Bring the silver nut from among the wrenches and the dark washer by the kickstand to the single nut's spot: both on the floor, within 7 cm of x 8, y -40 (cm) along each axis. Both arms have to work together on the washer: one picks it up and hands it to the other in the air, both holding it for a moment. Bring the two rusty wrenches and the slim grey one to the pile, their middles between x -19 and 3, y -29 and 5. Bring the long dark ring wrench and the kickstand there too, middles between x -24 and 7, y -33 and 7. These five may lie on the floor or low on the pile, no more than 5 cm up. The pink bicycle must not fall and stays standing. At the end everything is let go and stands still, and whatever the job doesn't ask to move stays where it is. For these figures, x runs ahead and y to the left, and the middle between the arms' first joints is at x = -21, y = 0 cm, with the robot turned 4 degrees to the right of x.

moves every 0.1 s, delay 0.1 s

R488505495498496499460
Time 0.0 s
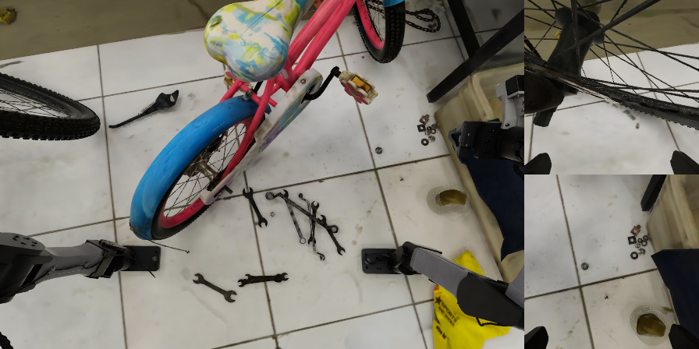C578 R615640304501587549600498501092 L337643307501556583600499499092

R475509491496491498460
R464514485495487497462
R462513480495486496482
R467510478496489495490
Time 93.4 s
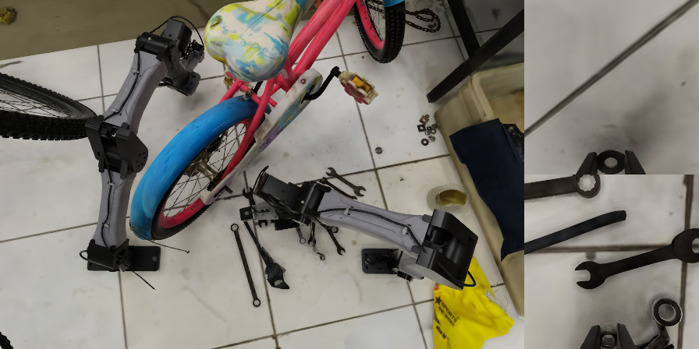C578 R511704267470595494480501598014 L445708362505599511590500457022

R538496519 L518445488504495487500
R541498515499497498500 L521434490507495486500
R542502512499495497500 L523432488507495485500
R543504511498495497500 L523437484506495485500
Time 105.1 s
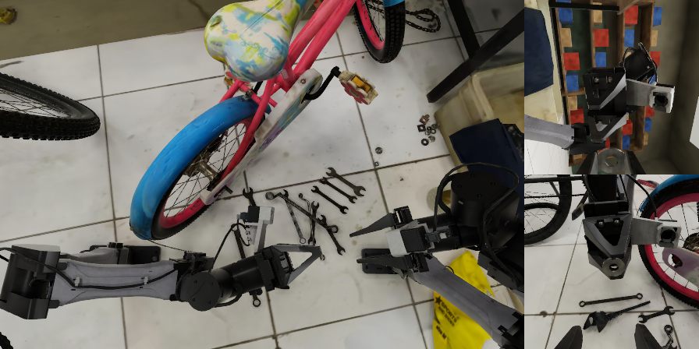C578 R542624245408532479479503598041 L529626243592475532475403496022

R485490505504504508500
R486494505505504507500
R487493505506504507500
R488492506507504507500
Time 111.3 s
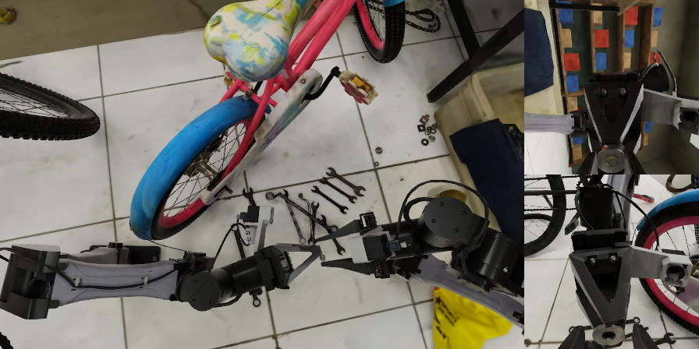C578 R528624244405527483482499598034 L528626243591475532475403496022

R500500500501499500490
R500499500501499501490
R500499500501499500490
R500499500501499501490
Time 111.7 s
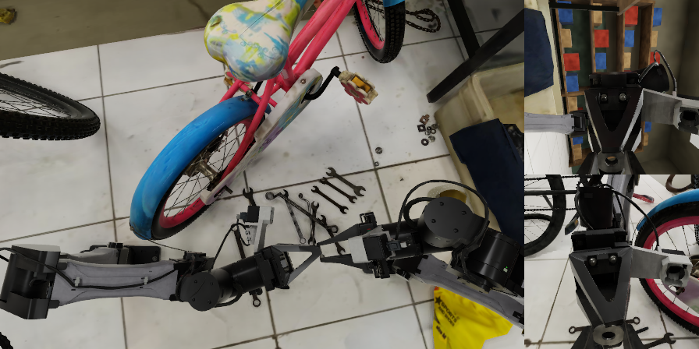C578 R528624244405527483482499598023 L528626243591475532475403496022

R500499499500499501490
R501498499501499501495
R500499499500499500495
R500499499500499500495
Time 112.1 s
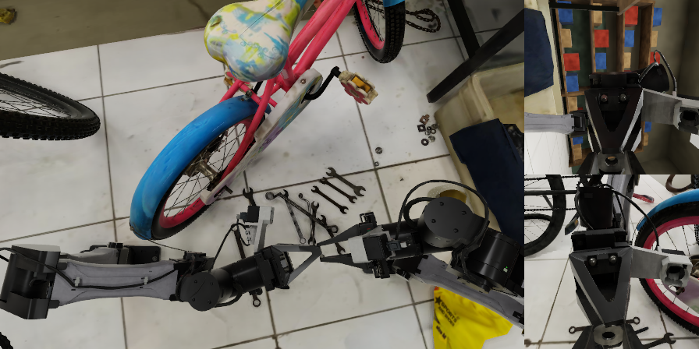C578 R528624244405527483482499598022 L528626243591475532475403496022

R500499498500499501505
R501498498
R500499498
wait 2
L500500500500500500520
L500500500500500500520
L500500500500500500514
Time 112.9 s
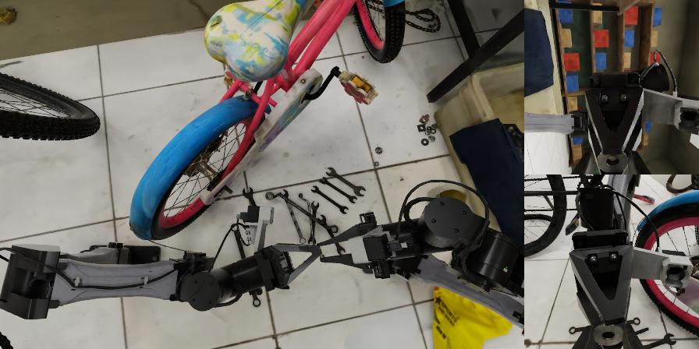C578 R527624243405526482481498598022 L528626243591475532475403496040

R500502501
R500504502
R500504501
R513503505500501497500 L490502498
R526503510501501496500 L481505495
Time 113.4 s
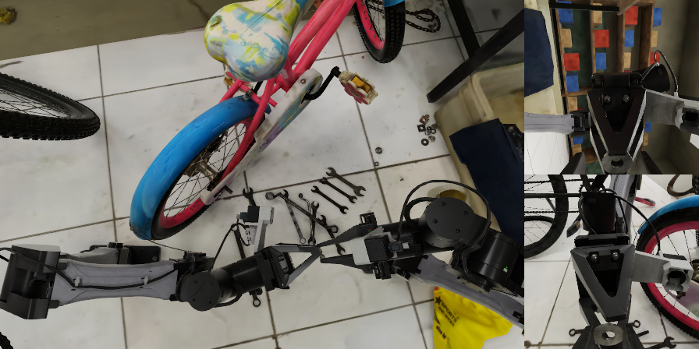C578 R527623243405525481480498598022 L528626243591475532475403496040

R529516516502502491500 L475507494
R527524513503501488500 L470503493
R522530507503499486500 L470495495499500496500
R519536510503499484500 L476492498499499496500
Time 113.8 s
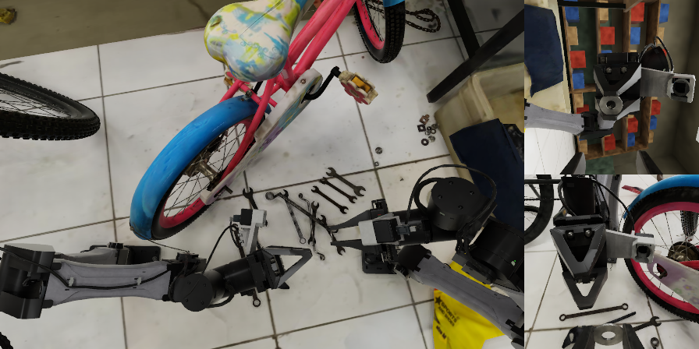C578 R534628251406532488486496599022 L524631241593478530478402496040

R519538513503500483500 L483492500500498496500
R518541517503500482500 L488494500500498497500
R515531510502499486500 L490496500
R517531511502499486500 L490497501
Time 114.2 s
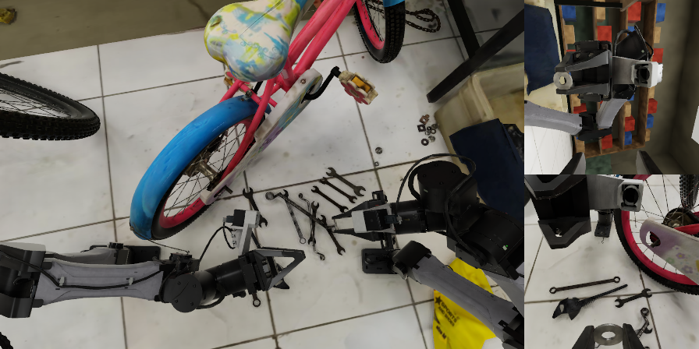C578 R538640257412547491487495599022 L522630241593477530477403496040

R519533514502500485500 L490497501
R523539519503502482500 L491496501
R519532512502501484500 L493494501
R522534512501501483500 L496495501
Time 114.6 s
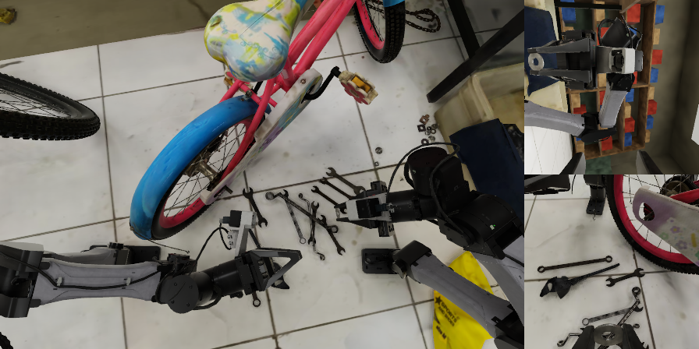C578 R542647263417555493487493599022 L520629241592476531476403496040

R525536514501501482500
R530541519500502481500 L501502500
R525535511499500483500 L501503499
R527535509498499483500 L501503499
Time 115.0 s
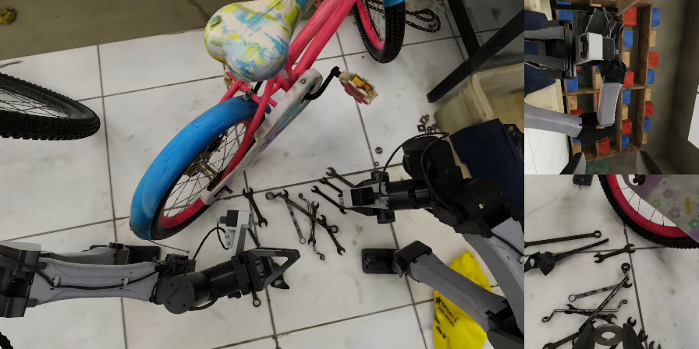C578 R547655270424565497489491599022 L519628241591475532474403496040

R529537509498499482500 L501502499
R534542514497500480500
R528535507496500483500
R530534506496499483500
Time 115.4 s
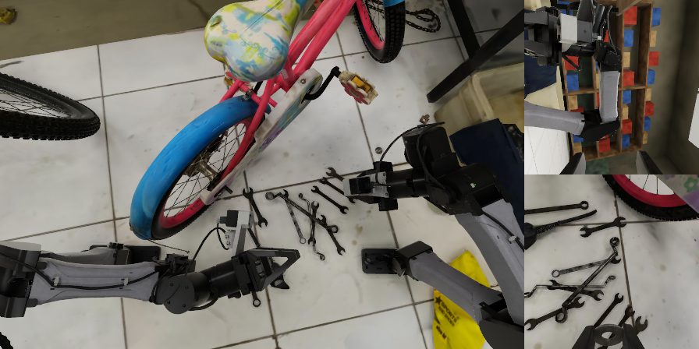C578 R553664278434575501489489599022 L519628241591475532475403496040

R533534506496498483500
R538539510495499481500
R531533503494499483500
R532532501494498483500
